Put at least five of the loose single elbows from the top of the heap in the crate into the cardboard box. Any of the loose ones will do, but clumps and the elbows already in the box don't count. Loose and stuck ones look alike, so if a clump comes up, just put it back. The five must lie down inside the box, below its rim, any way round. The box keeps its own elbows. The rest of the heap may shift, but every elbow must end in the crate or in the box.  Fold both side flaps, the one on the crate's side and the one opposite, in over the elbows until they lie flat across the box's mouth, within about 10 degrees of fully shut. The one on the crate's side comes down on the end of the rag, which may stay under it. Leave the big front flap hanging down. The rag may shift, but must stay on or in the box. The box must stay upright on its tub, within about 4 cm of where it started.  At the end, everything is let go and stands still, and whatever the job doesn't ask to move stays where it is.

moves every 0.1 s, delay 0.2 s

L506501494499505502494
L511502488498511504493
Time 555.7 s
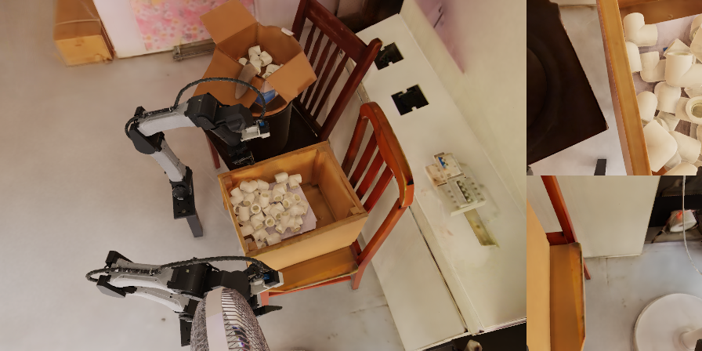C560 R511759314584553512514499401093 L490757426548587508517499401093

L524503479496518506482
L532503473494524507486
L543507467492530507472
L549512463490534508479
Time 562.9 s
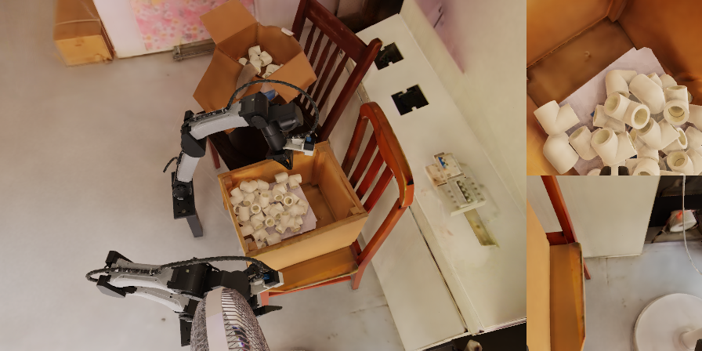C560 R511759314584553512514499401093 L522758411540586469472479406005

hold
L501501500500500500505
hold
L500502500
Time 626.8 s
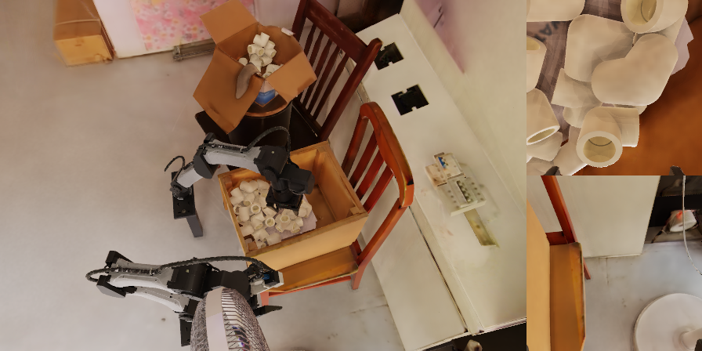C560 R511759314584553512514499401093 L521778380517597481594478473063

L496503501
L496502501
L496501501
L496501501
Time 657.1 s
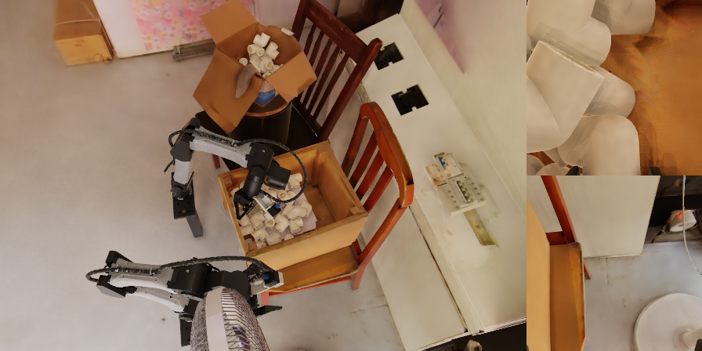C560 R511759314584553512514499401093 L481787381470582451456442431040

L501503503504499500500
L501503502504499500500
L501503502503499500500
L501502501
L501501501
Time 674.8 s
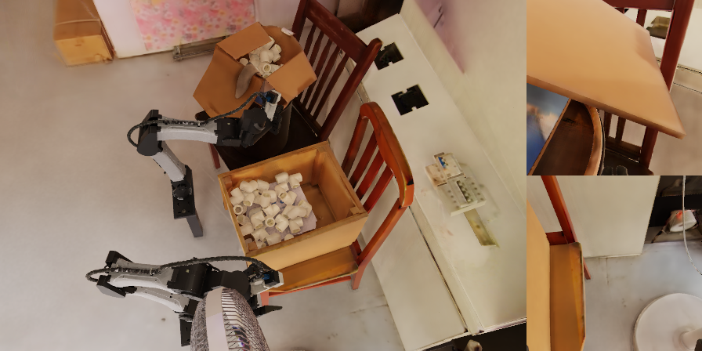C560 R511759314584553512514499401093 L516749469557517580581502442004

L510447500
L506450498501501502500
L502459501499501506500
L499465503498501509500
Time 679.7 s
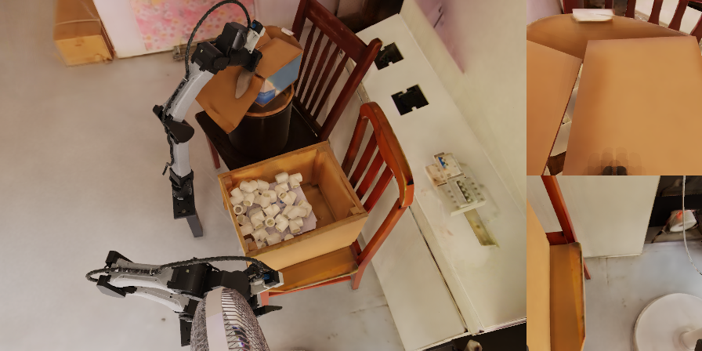C560 R511759314584553512514499401093 L497725504554555564576500435004

L479454492512505489532
L465445486514502488530
L452442477514498488540
L446444471514496489528
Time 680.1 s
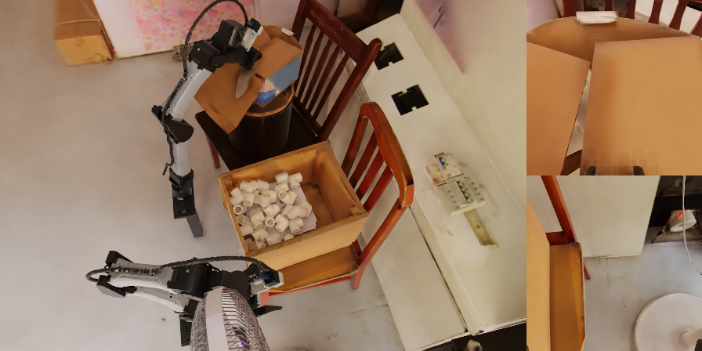C560 R511759314584553512514499401093 L496724505556554563575500433022

L451456471511496491535
L457468475508496493521
L470477481507498495519
L479481485506499496509
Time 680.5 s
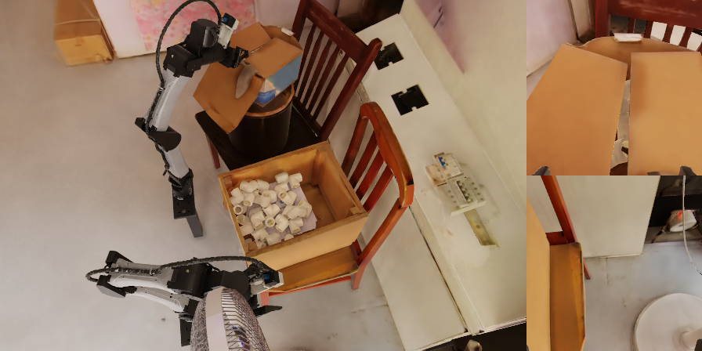C560 R511759314584553512514499401093 L477711498555543572579501439079

L489483488505501496505
L495483491506502496500
L497482492506502496500
L498482492506502495500
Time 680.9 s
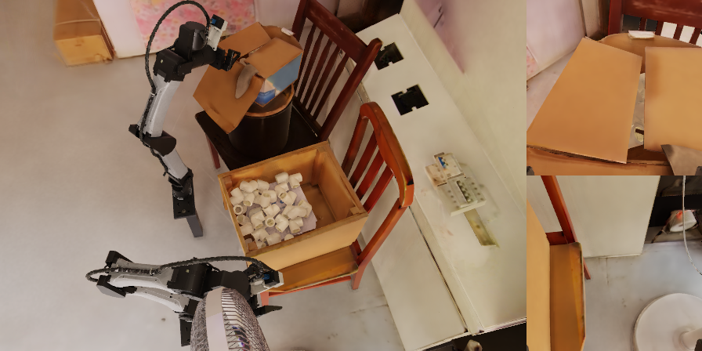C560 R511759314584553512514499401093 L471710496553542574581501442092

L498480492506502495500
L497480492507502495500
L498480493506502495500
L498482495506502496500
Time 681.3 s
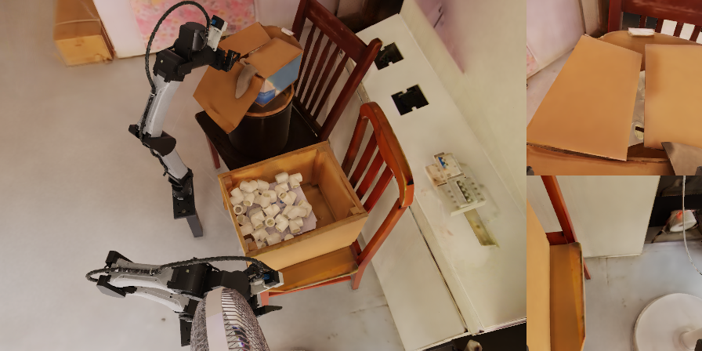C560 R511759314584553512514499401093 L471711495553543573581501441092

L500488499504501497500
L502495501
L502498502
hold
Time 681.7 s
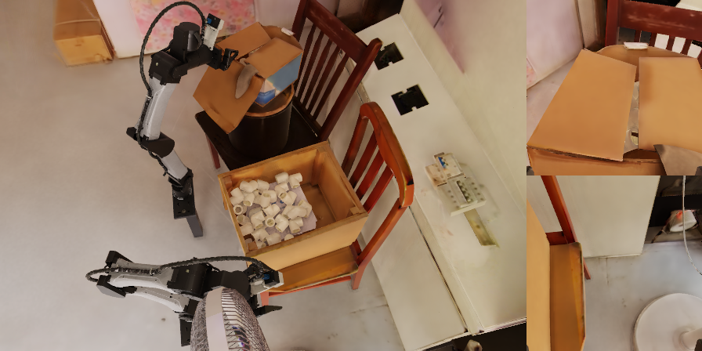C560 R511759314584553512514499401093 L470706494556537575580500440092

L501502501
L501502501
L501502501
L501502501
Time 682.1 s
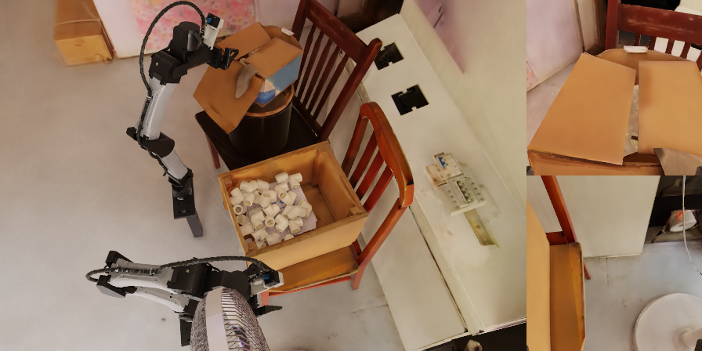C560 R511759314584553512514499401093 L470705494556536575580500440092

L501502501
L501502501
L501502501
L500502501
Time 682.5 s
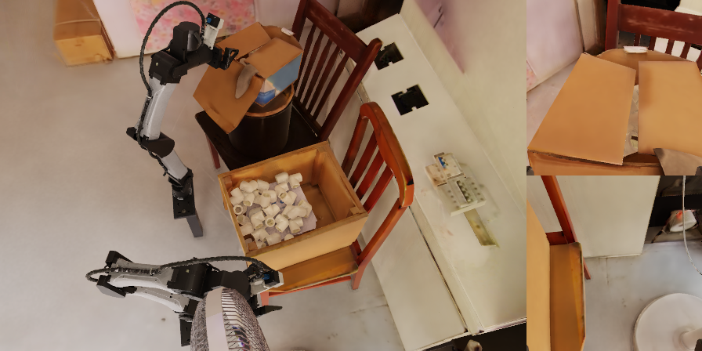C560 R511759314584553512514499401093 L470705494556536575580500440092

L501502501
hold
hold
hold
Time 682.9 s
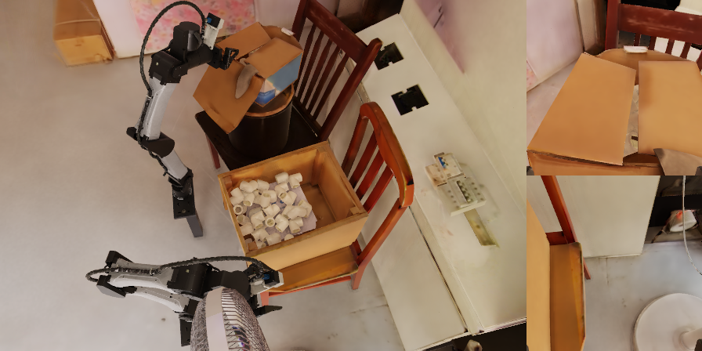C560 R511759314584553512514499401093 L470705494556536575580500440092

hold
hold
hold
hold
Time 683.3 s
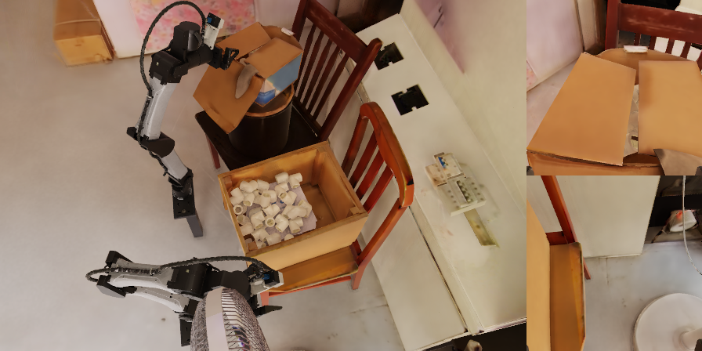C560 R511759314584553512514499401093 L470706494556536575580500440092

done
